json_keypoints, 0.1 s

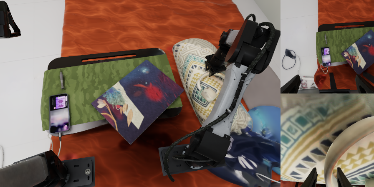R 406 -474 -22, 1 -5 -100, -99 -17 0, 35. L 272 254 434, 46 -1 -89, -1 -100 0, 93. Camera -23 7 706, 42 -12 -90, -14 -99 7
{"right": {"points": [405.6, -468.2, 97.6, 433.5, -469.5, -22.3, 379.4, -479.0, -22.2]}, "left": {"points": [216.6, 255.0, 540.1, 271.4, 197.5, 433.7, 272.5, 310.7, 433.4]}}

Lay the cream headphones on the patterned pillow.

{"right": {"points": [410.5, -470.7, 102.6, 441.3, -471.6, -16.7, 386.5, -482.0, -17.7]}, "left": {"points": [216.6, 255.0, 540.2, 271.4, 197.5, 433.9, 272.5, 310.7, 433.5]}}
